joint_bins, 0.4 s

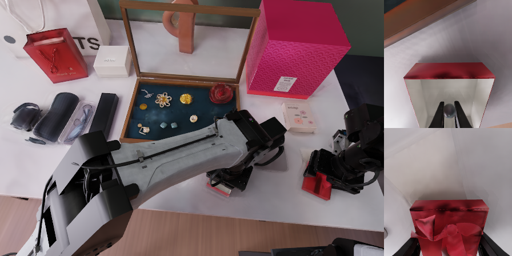R joints -17 82 41 -49 0 13, 198 -370 19, 0 0 -100, -50 -86 0, 67. L joints -63 137 116 -69 0 -33, 208 -104 18, -1 1 -100, -51 -86 0, 14. Camera 55 -1 553, 51 -5 -86, -5 -100 3

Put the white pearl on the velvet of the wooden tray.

128 128 128 128 128 128 226 128 128 129 127 130 128 25
